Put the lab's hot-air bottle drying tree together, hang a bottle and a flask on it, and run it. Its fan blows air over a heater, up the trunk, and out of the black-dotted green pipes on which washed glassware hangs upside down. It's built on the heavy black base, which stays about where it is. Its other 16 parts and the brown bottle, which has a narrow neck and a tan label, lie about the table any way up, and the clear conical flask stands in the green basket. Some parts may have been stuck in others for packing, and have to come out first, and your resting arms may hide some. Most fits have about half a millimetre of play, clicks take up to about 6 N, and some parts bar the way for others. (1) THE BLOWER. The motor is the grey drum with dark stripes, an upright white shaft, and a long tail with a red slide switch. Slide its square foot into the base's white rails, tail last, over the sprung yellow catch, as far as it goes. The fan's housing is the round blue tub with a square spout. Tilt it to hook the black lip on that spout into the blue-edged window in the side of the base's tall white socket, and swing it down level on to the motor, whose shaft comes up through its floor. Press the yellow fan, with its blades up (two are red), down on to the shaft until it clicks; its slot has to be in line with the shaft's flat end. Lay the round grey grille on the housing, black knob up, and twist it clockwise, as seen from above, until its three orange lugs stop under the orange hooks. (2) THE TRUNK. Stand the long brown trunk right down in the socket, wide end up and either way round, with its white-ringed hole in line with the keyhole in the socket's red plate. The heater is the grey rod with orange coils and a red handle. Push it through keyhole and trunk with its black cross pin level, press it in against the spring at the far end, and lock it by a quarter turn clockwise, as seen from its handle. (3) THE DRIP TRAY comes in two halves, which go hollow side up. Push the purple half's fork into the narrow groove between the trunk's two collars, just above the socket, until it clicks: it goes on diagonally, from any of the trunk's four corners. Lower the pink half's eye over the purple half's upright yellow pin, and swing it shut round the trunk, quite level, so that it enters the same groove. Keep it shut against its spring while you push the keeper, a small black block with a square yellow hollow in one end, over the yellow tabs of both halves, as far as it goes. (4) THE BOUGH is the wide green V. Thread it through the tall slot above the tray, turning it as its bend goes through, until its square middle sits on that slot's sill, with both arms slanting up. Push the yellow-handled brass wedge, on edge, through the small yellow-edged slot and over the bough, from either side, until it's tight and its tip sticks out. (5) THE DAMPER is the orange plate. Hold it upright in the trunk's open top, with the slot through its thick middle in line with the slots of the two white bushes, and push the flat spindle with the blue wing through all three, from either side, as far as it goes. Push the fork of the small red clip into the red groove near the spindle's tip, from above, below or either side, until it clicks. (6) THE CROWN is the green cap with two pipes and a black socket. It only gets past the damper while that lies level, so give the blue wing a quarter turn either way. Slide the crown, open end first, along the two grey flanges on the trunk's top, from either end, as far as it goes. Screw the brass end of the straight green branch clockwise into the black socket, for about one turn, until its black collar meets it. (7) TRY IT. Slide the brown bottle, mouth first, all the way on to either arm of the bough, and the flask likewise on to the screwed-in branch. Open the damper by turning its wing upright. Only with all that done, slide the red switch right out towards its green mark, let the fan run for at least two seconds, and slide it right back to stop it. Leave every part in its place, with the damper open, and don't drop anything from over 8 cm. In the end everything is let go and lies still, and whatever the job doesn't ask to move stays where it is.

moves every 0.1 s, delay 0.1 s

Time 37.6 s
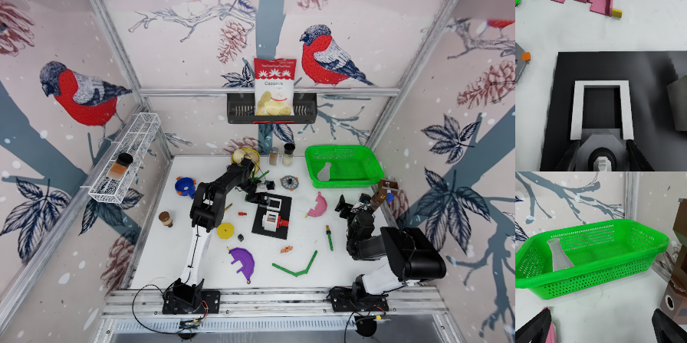C550 R606694379527515595596508472093 L512716390568571485479499402040

hold
hold
hold
L499501501
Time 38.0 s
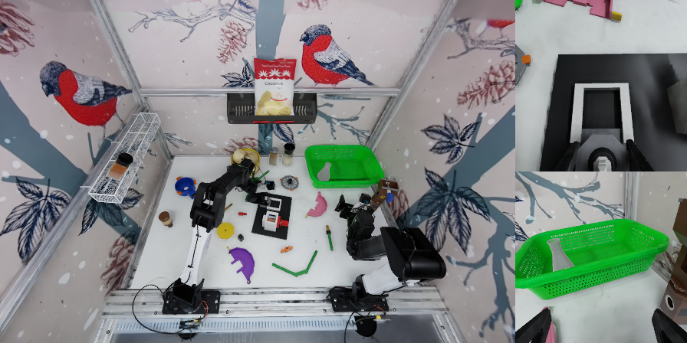C550 R606694379527515595596508472093 L513716390569570485479499402040

L498501501
L498501501
L498501501
L498501501
L503501500
L507501499
L512501498
L516501497
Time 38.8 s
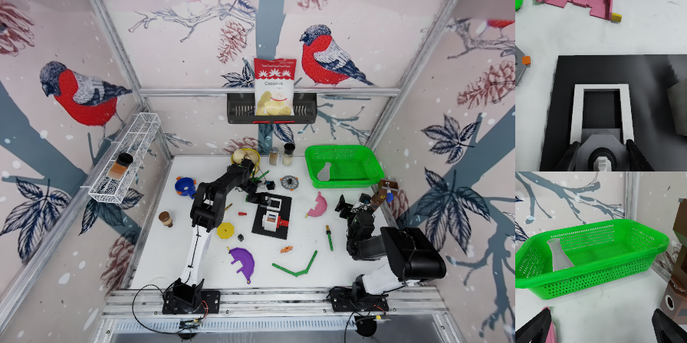C550 R606694379527515595596508472093 L513716390570570485479499402040

L520501495
L520500496
L518500497
L515501497
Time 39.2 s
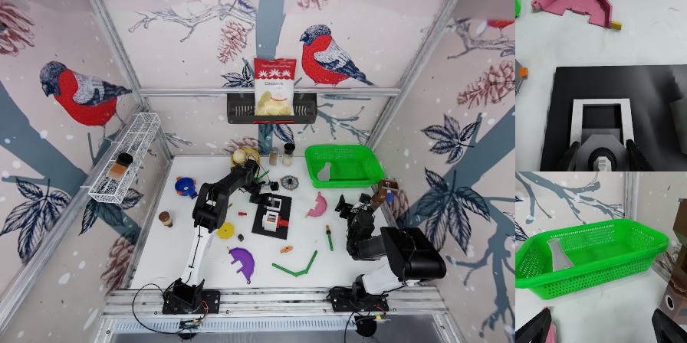C550 R606694379527515595596508472093 L518716389570570484478500402040

L514500498
L514500498
L514500498
L514500498
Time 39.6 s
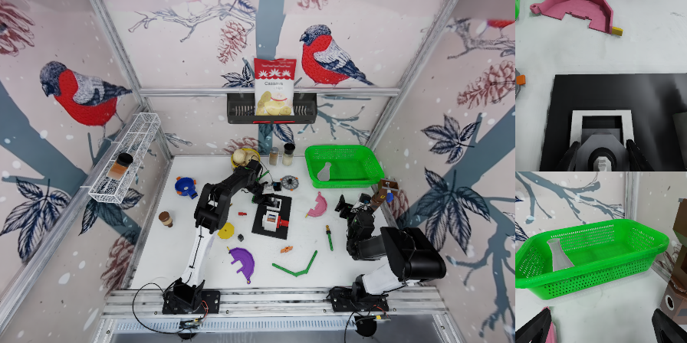C550 R606694379527515595596508472093 L521716388570570484479499402040

L512500498
L509500499
L506500499
L505500499
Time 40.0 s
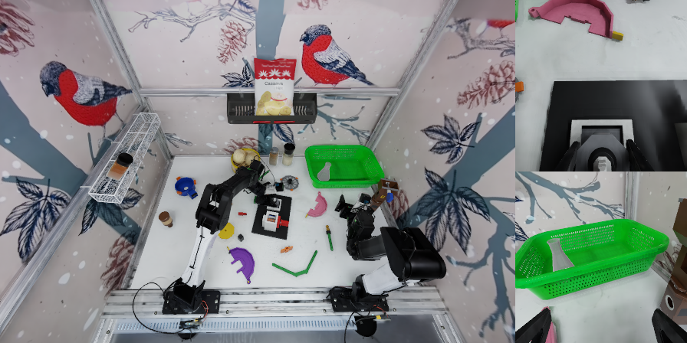C550 R606694379527515595596508472093 L523716388570570484479499402040

L505500499
L505501499
L504501499
L502500500
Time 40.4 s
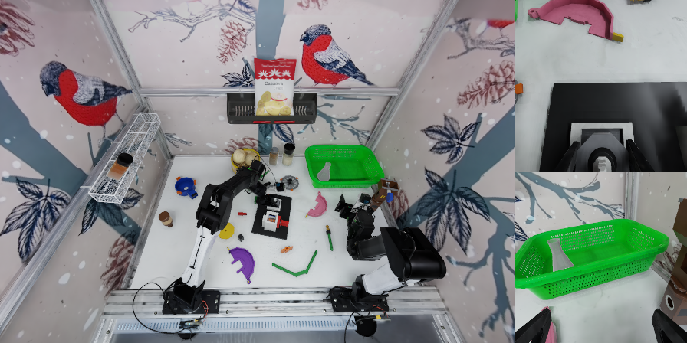C550 R606694379527515595596508472093 L523716387570570484479499402040

hold
hold
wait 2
L501500500500500500514
L500500500501500500514
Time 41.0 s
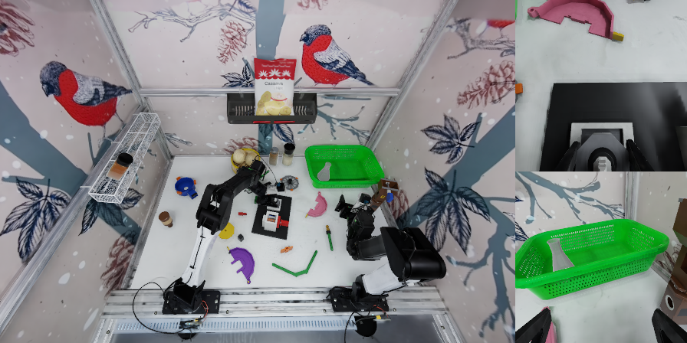C550 R606694379527515595596508472093 L524717387568571484479499402046

L495495501500500500513
L488484504
L475471509
L465461511502500497500
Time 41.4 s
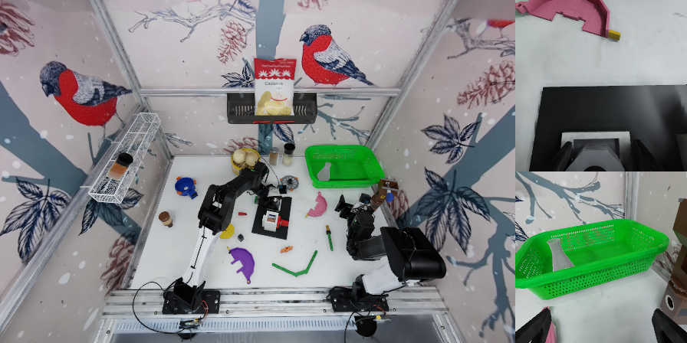C550 R606694379527515595596508472093 L523718386567573483478497402052

L468463511502500497500
L477467508503500496500
L488471503504501496500
L494472502504501495500
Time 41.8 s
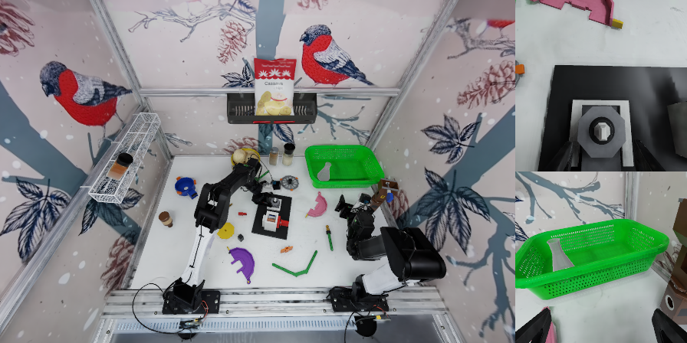C550 R606694379527515595596508472093 L517716388566573483480495402052

L495472503505502495500
L495472503505501495500
L497473503505501495500
L498476504504501495500
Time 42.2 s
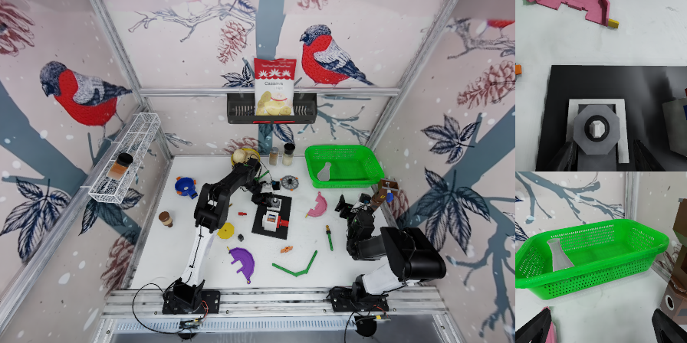C550 R606694379527515595596508472093 L517711388567573484478498402052

L498485503502500496500
L498497502
L499503501
L500503500
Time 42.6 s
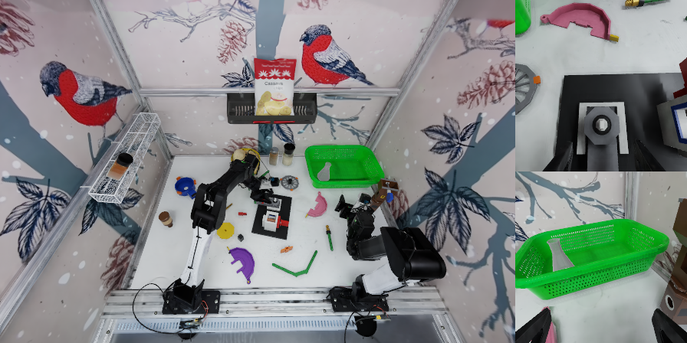C550 R606694379527515595596508472093 L516708389569571485478500402052

L501504499
L500504500
L500504500
L500504500
L500504500
L500504500
L500504500
R496495495499495499500 L489494502499495501495
R492491490497490498500 L477485504498489502495
R488487485496486498500 L466475506498485503500
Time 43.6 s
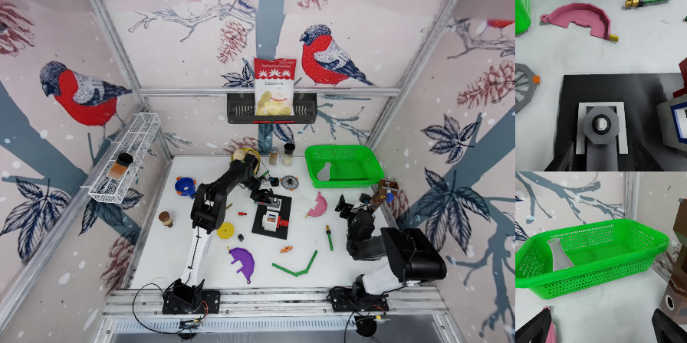C550 R606692378525515596596508474093 L515709388569571484480497402048

R488495487495488498500 L472471509501487502500
R485505486491486497500 L473465511503486502494
R484512485488485497500 L472469508501486504494
R483506481488483497500 L466471506499483505500
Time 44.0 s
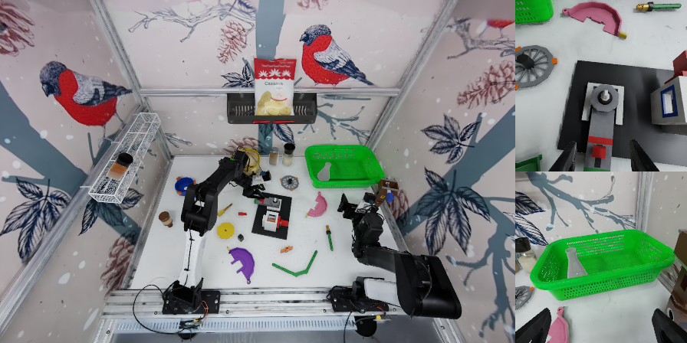C550 R603686375515514598599506485093 L506700391570571493494497400043

R485506486491486497500 L472477506500486505500
R483509486490485497500 L469476505499486505495
R483510486488484497500 L469475505499485505495
R483500483490482497500 L463472504498483505500
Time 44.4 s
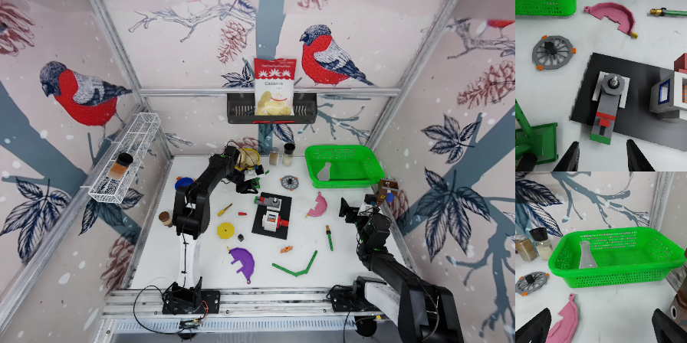C550 R600685370503519598600503497093 L497694393569572502507496400038

R485495488494485498500 L470476503499486505500
R483496489493484498500 L469474503499485505494
R481498487491483498500 L469475503498485505494
R482492484492482497500 L463471504498483505500
